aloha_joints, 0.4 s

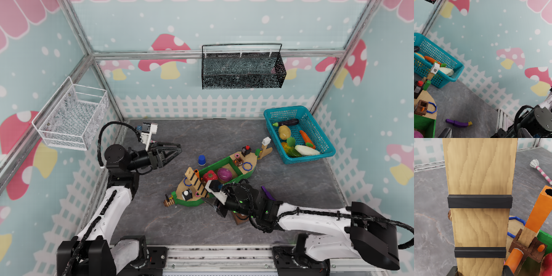R joints 62 75 33 22 -2 -3, 180 51 175, 40 85 -35, 91 -41 4, 30. L joints 1 65 39 42 75 -51, 272 149 345, 28 -96 7, -78 -18 59, 48. Camera -118 47 886, 63 0 -78, 0 -100 0
[0.026, 1.126, 0.681, 0.728, 1.306, -0.898, 0.51, 1.090, 1.308, 0.570, 0.383, -0.039, -0.051, 0.32]

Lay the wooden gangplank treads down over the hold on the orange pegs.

[-0.035, 1.161, 0.754, 0.774, 1.296, -0.914, 0.51, 0.885, 1.208, 0.558, 0.557, -0.370, -0.041, 0.00]
